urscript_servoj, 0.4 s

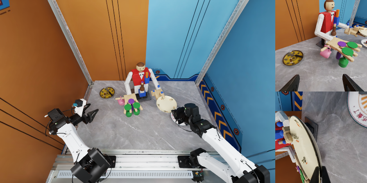R joints 20 52 38 -22 -5 86, 283 -189 180, 71 34 -61, -55 -27 -79, 6. L joints 48 59 55 -58 74 63, 249 339 284, 80 -55 -24, -57 -82 -1, 71. Camera -123 55 885, 64 1 -77, 0 -100 -1
servoj([0.3462, 0.9155, 0.6685, -0.3908, -0.0853, 1.5090]) # right
rq_move(239) # right
servoj([0.8434, 1.0374, 0.9535, -1.0151, 1.2991, 1.0914]) # left
rq_move(62) # left

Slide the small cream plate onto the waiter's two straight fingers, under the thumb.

servoj([0.3420, 0.8813, 0.6778, -0.4373, -0.0887, 1.5063]) # right
rq_move(215) # right
rq_move(63) # left
